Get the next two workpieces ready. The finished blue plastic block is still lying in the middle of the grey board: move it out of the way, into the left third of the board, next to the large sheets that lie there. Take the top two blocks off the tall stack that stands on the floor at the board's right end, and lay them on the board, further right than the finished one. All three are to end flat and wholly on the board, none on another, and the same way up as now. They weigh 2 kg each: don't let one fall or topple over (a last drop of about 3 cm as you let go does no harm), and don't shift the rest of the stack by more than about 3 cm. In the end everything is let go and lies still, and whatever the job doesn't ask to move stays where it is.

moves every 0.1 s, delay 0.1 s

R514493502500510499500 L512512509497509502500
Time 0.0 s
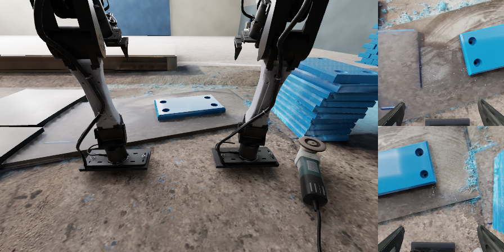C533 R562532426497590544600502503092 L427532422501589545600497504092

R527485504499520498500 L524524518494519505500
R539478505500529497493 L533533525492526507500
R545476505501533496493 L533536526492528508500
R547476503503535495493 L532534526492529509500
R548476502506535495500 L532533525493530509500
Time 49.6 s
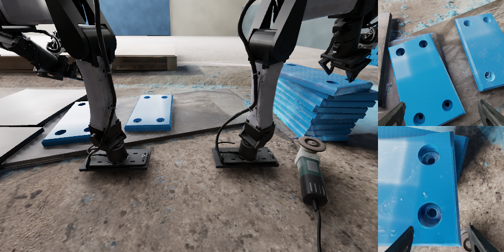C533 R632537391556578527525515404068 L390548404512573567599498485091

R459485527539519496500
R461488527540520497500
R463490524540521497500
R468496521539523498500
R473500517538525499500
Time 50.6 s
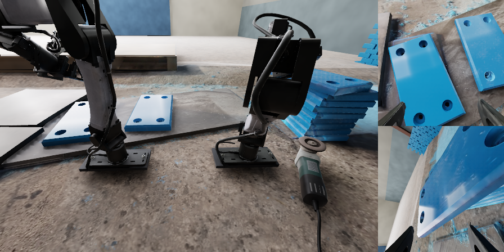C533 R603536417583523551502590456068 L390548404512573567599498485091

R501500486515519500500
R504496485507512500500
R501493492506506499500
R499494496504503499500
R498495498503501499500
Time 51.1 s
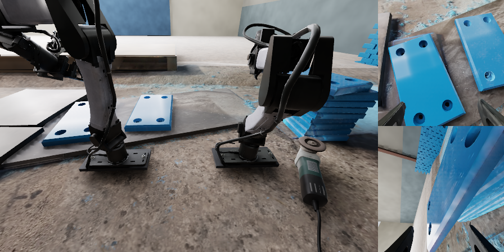C533 R604537414590519539495594465068 L390548404512573567599498485091

R497496499
R497496499
R497496500
R497496500
R497495500
R497496500
R497496500
R497496500
R497496500
R497496500
R497496499
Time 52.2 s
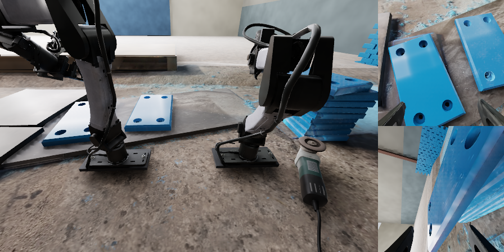C533 R604537414590518539496594466068 L390548404512573567599498485091

R498497499
R499498499
hold
hold
R501509508507504499500
R502519516514508498500
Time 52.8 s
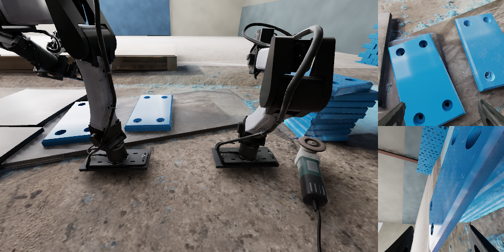C533 R604535415591514539497596472068 L390548404512573567599498485091

R503531520515510498500
R505538520513512498500
R513531515510511498500
R521526513507510499500
R530517510503507499500
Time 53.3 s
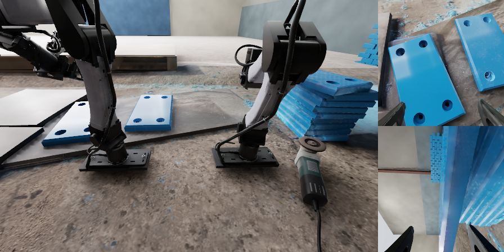C533 R607545425595501530499600498068 L390548404512573567599498485091

R535511508500505500500
R532503508
R527495513
R523493514503497499500
R519493514503497499500
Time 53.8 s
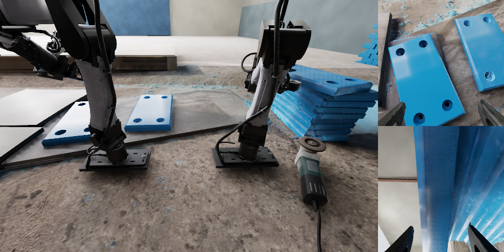C533 R618550425597502523498600497068 L390548404512573567599498485091

R517494513502497499500
R513494511502497499500
R512494510
R512494509
R514493509
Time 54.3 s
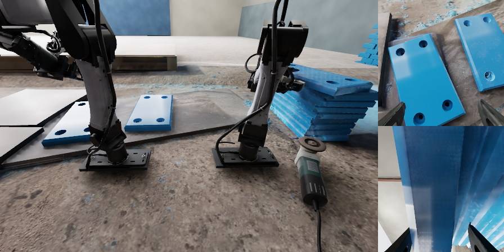C533 R622551427597502524498600498068 L390548404512573567599498485091

R514493509
R512493509
R509493508501498499460
R507493507501498499460
R507493506501499499460
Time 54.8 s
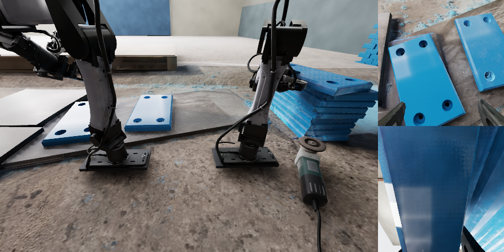C533 R625548428597500524500600501030 L390548404512573567599498485091

R506501505498499501470
R506501505498499501470
R506501505498499500470
R506500505
R506501505
R506501505
R506501505
R506501505
R506501505
R506501505
R506501505
R503485502504499498490
R500469500509500496490
R499451499514500494490
R499434498520500491490
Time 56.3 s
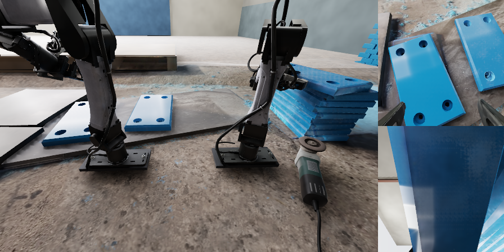C533 R625548428597500524499600501030 L390548404512573567599498485091

R497415496525499488490
R495396493529499485490
R493380491532498483490
R492365487534498481490
R486356488534496482490
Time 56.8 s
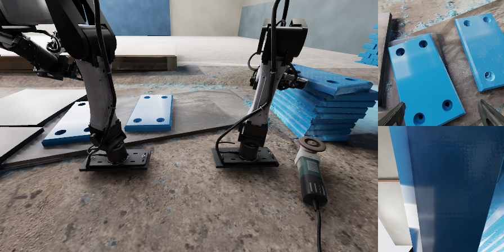C533 R625548428597501524499600499030 L390548404512573567599498485091

R481349489536495482490
R471350494538491482490
R460353500540488483490
R448361507540483485490
R441369510539480488490
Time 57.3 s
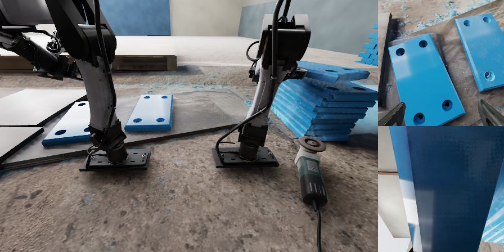C533 R617539434594501534500600496030 L390548404512573567599498485091

R436376510539478490490
R435380508539477493490
R435381503540477495490
R436383498540477497490
R437383494540477500490
